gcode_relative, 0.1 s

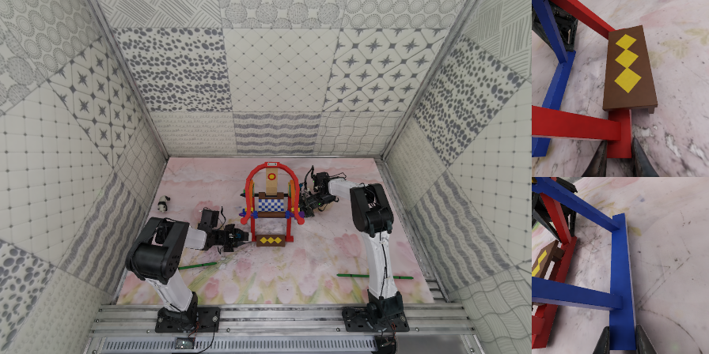R 390 -60 21, -20 86 -47, 92 0 -39, 23. L 273 125 21, 19 -83 -52, -93 1 -36, 23. Camera -118 57 881, 64 -1 -77, 0 -100 0

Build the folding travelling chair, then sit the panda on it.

T1 G91 G1 X0.6 Y-0.8 Z-0.5 A-0.1 B0.2 C-0.1 S0.0
T2 G91 G1 X1.0 Y-0.5 Z-0.6 A0.3 B0.0 C-0.4 S0.0
